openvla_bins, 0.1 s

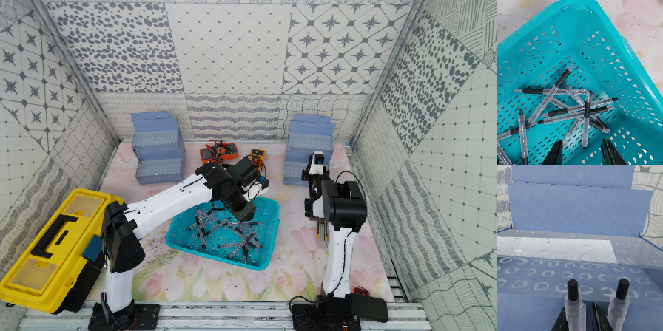R 268 -27 1025, 6 -82 57, 100 2 -8, 18. L -7 158 801, 31 54 78, 61 52 -60, 33. Camera 888, 1 -63 -78

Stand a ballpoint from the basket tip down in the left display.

128 129 127 128 128 128 66 128 127 129 122 120 117 91
